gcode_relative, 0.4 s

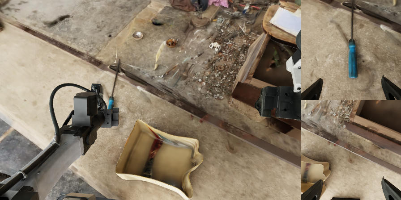R 278 -262 318, 47 2 -88, 0 -100 -2, 92. L 334 242 98, 70 8 -71, 8 -100 -3, 92. Camera 9 2 729, 53 9 -85, 12 -99 -3

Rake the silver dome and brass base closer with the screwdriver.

T2 G91 G1 X-12.9 Y-3.9 Z-19.7 A-0.5 B-2.3 C0.6 S91.8
